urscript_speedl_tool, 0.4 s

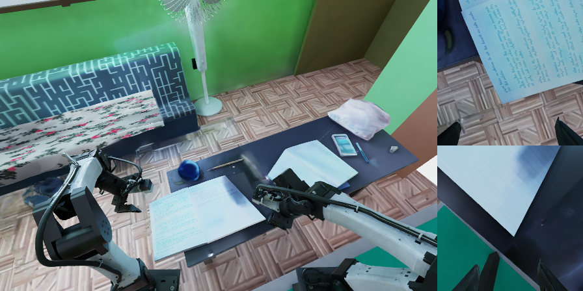R 171 717 246, -30 95 13, 42 1 91, 56. L -313 711 312, 44 90 -1, 0 -1 -100, 91. Camera 802, -2 79 62, 100 3 0

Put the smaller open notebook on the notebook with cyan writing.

speedl(in_tool([-0.059, 0.077, -0.024, -0.01, 0.01, -0.02]), a=5) # right
rq_move(101) # right
speedl(in_tool([0.098, -0.021, 0.043, 0.04, 0.04, -0.07]), a=5) # left
rq_move(0) # left
